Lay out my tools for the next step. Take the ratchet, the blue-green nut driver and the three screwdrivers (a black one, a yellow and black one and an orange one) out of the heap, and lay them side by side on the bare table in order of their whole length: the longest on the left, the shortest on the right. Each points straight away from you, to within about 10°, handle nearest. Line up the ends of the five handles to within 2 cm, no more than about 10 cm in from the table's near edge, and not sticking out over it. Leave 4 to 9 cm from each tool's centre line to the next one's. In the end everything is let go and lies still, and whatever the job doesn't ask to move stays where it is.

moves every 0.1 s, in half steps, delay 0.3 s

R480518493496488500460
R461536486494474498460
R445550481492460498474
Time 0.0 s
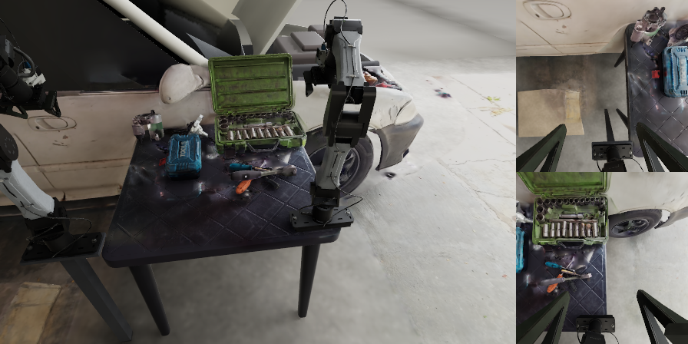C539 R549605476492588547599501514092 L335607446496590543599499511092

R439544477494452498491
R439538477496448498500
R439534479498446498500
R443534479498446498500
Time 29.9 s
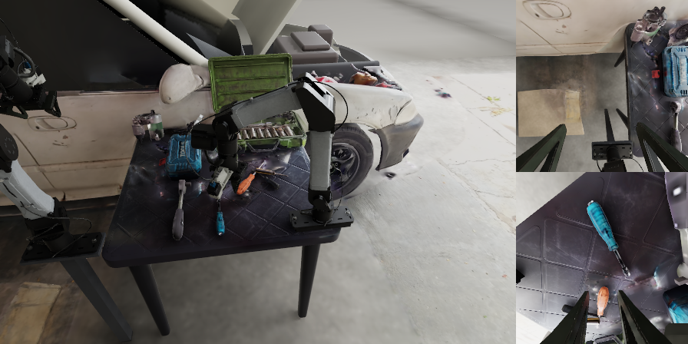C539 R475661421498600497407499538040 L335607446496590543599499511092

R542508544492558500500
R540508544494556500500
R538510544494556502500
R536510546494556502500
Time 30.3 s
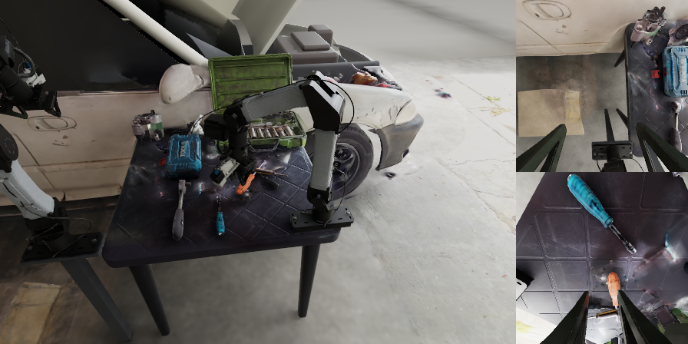C539 R482661429496600496421499561040 L335607446496590543599499511092

R536510546494556502500
R538510548494556502500
R538510548494556504500
R538510550494556504500
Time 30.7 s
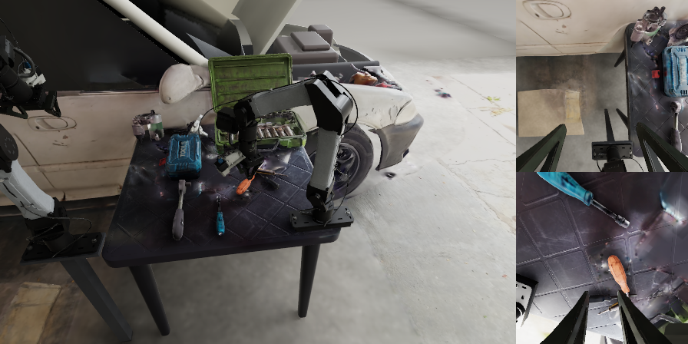C539 R488661439493600496443500582040 L335607446496590543599499511092

R538510548494556504500
R540510550494556504500
R542510552496556504500
R545512558496556504500
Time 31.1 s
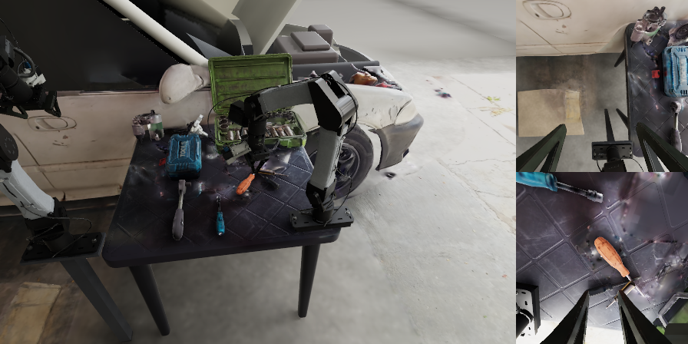C539 R494661447491600497464500593040 L335607446496590543599499511092

R547514558496554504500
R532514540494540502500
R526520533494532502500
R522524533494530502500
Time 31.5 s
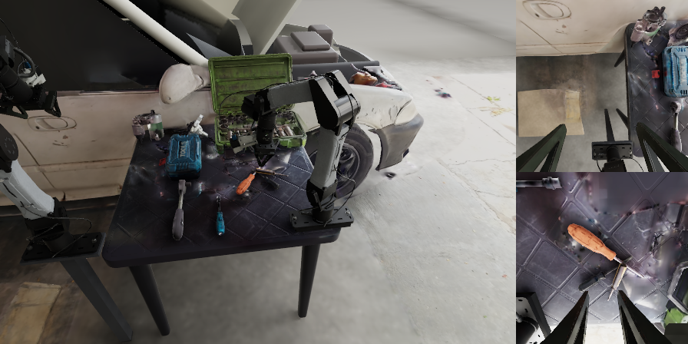C539 R500661457488599500490499600040 L335607446496590543599499511092

R526528537494530502500
R519526523492522500500
R510532510492514500500
R504536504494510500500
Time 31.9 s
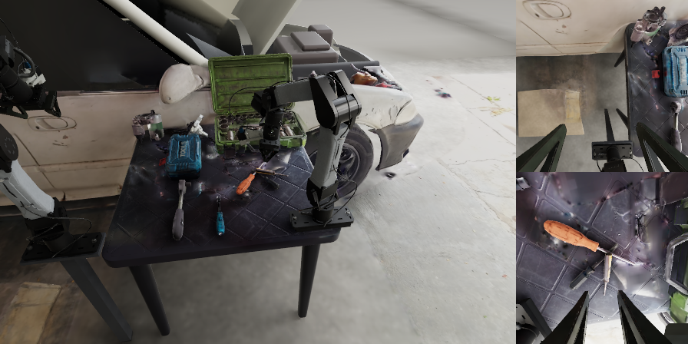C539 R505661463486599503506498600040 L335607446496590543599499511092

R504542500492510500500
R508544492490508498500
R508544492490508498500
R508542494490508498500
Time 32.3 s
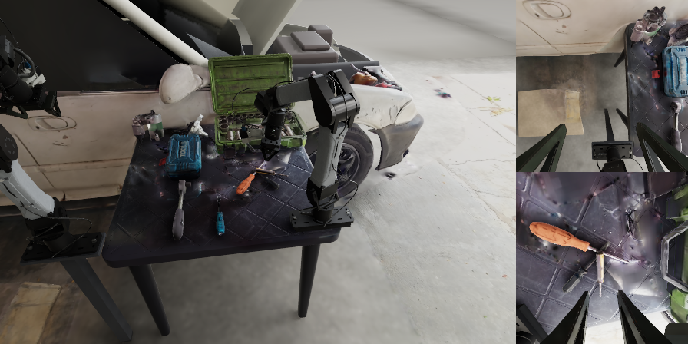C539 R506663466485599505511497599040 L335607446496590543599499511092

R508542494490508498500
R508538494490508498500
R508532492490508498500
R508526494492508498500
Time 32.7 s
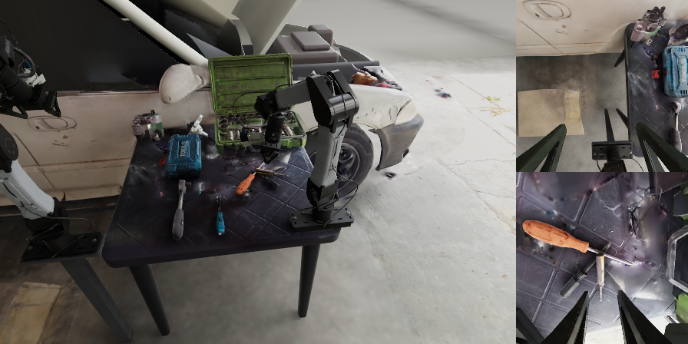C539 R506666466485599504511497599040 L335607446496590543599499511092

R506524494492508498500
R508524494492508498500
R506524494492508498500
R506520496492506498500
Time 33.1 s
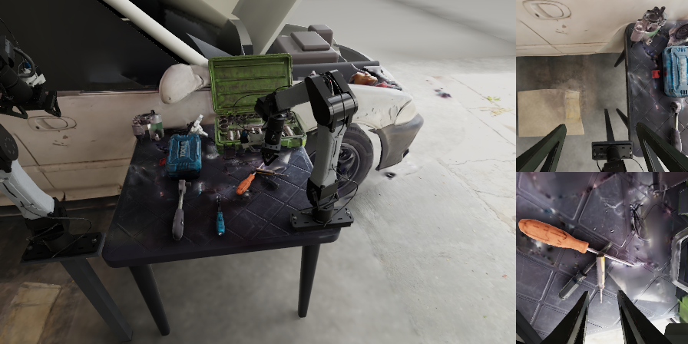C539 R506668466485599504511498599040 L335607446496590543599499511092

R504510498496504500500
hold
hold
hold
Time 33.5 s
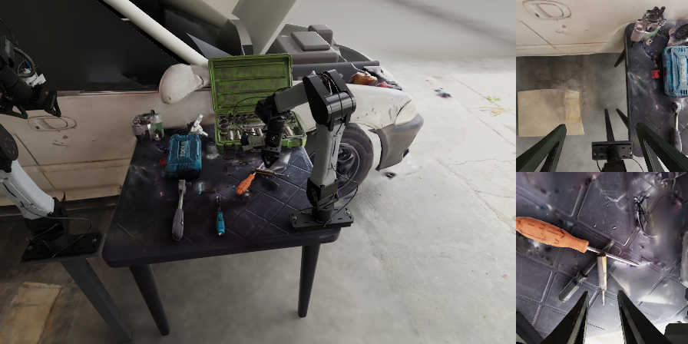C539 R507670465487599501514501599040 L335607446496590543599499511092

hold
R508508498500498498493
R516514497500496498493
R520518495498496496500
R516512497500494496500
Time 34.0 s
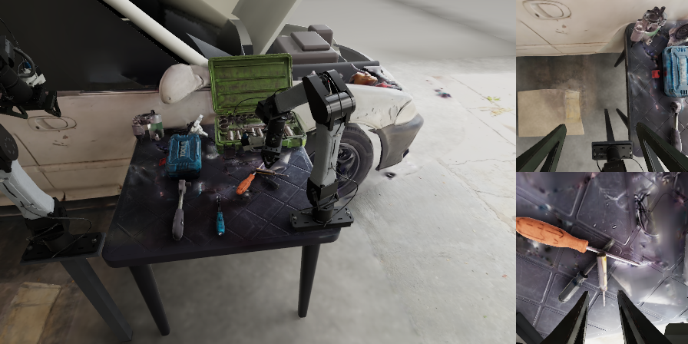C539 R507671465486599501515501599039 L335607446496590543599499511092

R508512498502492496500
R506514500502492496500
R506518500500492496500
R506520500500490494500
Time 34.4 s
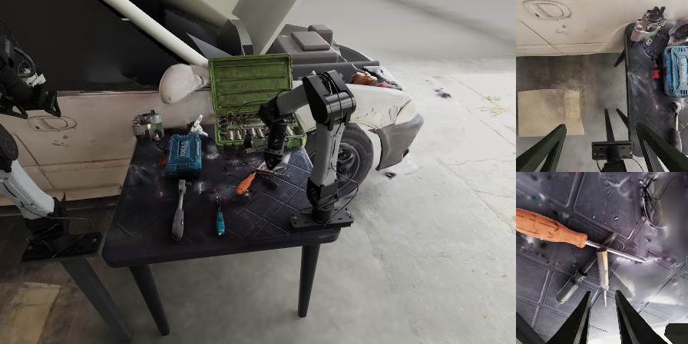C539 R509673464487599500516502599034 L335607446496590543599499511092

R506520500500490494500
R506514500500492494500
R506508500502494494500
R506504500502494496500
